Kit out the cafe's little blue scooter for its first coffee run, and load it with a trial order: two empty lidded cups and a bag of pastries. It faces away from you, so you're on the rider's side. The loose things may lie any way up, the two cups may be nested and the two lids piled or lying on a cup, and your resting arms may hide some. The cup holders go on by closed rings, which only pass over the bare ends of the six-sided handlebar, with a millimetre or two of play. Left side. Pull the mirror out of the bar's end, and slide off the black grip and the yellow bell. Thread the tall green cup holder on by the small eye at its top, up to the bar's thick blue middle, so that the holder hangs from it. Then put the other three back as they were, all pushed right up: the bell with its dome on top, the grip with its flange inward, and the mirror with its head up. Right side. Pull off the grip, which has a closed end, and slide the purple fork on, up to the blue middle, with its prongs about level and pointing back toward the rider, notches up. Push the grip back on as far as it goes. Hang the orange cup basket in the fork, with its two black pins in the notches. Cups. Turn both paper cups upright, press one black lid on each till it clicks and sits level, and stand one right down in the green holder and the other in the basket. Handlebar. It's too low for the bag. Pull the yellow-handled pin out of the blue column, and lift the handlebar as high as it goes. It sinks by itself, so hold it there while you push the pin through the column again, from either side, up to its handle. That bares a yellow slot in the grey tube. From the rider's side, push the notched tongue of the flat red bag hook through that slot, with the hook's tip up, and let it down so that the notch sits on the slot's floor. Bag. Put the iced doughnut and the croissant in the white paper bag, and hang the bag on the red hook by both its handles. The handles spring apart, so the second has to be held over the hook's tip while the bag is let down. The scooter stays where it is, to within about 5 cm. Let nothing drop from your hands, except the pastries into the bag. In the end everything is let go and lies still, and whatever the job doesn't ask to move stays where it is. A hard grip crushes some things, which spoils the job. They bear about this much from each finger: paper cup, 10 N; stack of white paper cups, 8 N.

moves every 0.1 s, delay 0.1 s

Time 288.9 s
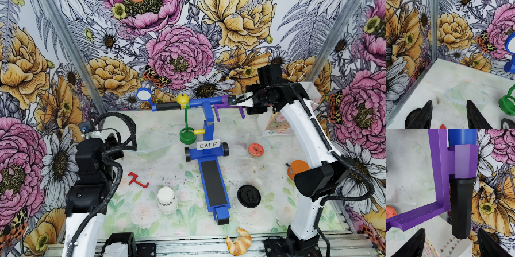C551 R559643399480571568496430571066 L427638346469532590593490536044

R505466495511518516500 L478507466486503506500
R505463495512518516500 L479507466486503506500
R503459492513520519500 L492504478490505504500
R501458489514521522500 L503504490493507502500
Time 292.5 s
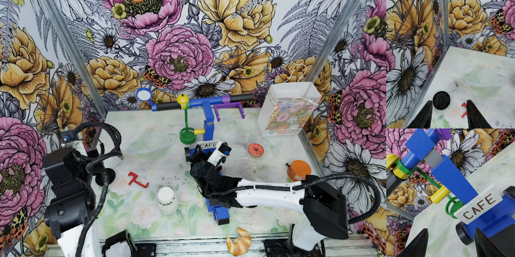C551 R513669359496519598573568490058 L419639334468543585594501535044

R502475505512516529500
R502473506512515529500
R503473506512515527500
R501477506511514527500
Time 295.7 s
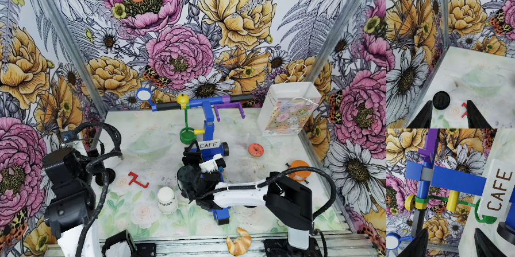C551 R507667362516503599520598493058 L419639334468543585594501535044

R497498508508508522500
R503493509506506516500
R506492509504504511500
R506492510503503508500
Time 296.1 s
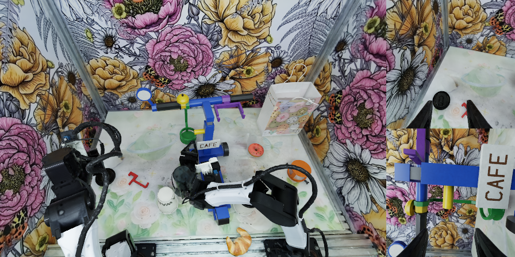C551 R506668364521501598505600498058 L419639334468543585594501535044

R504495509502502506500
R502496509502501504500
R501498509501500503500
R500499508
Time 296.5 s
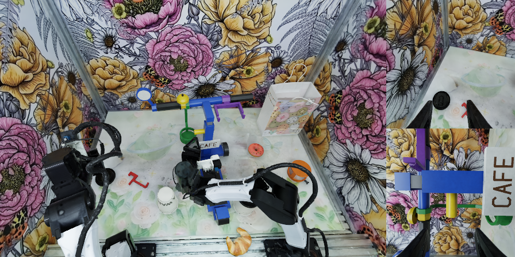C551 R508667367524501597501600499058 L419639334468543585594501535044

R499499505
R498499502
R497500501
R497500500
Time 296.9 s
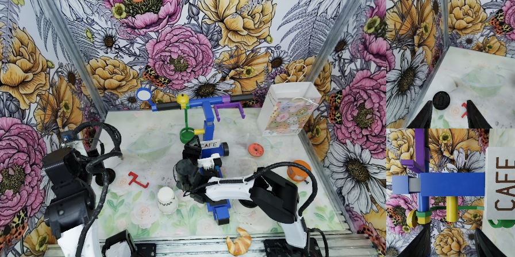C551 R508667369523501597499600499058 L419639334468542585594501535044

R498500500
R498500500
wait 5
R503500511
R505501520
R507501525501500500500
R506502522
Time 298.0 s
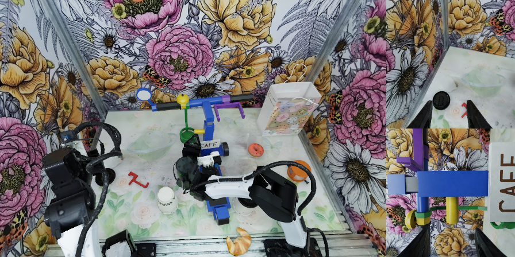C551 R509667373524501597499600499058 L419639334468542585594501535044

R503501517
R501498513
R501495511
R502496511
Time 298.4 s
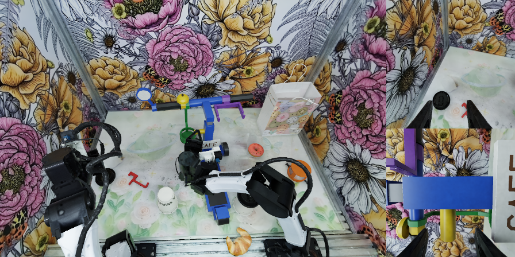C551 R510668378523501597499600499058 L419639334468542585594501535044

R503497511
R503498510
R503499510
R502499508
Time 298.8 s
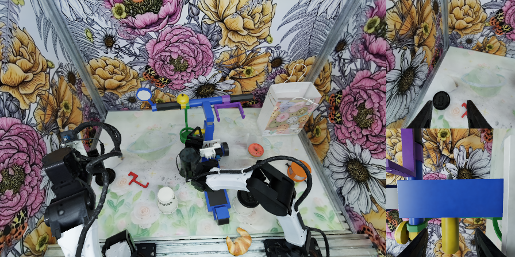C551 R511667381523501597498600500058 L419639334468542585594501535044

R501499505
R501500503
hold
hold
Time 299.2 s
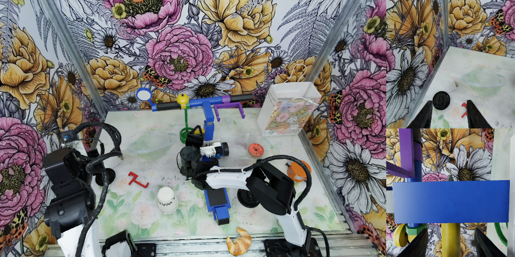C551 R511667382523501597498600500058 L419639334468542585594501535044

hold
hold
hold
hold
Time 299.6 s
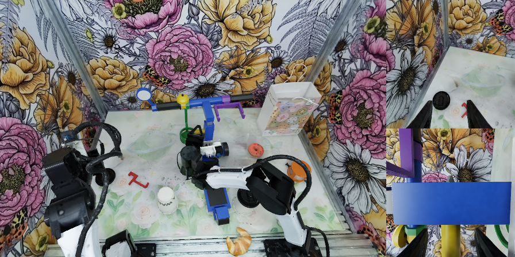C551 R511667383523501597499600500058 L419639334468542585594501535044

hold
R502499500501500499500
R504499501501500498500
R504499501
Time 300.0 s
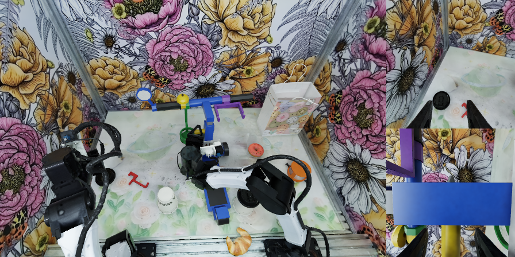C551 R511667383523500597501600500058 L419639334468542585594501535044

R503500500
R502502499
R502503498
R502503498
